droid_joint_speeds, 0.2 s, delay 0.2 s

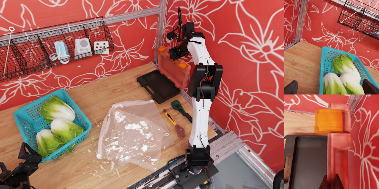R joints -28 129 132 -57 -16 -29, 517 -527 211, 64 -2 -77, 8 -99 9, 11. L joints -15 37 10 25 -24 -21, 284 293 214, 99 15 -3, 15 -92 36, 94. Camera -88 2 742, 59 -32 -75, -47 -88 1

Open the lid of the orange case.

[0.00, 0.00, -0.01, 0.00, 0.02, 0.00, 0.90, 0.00, 0.00, 0.00, 0.00, 0.00, 0.00, 0.00]
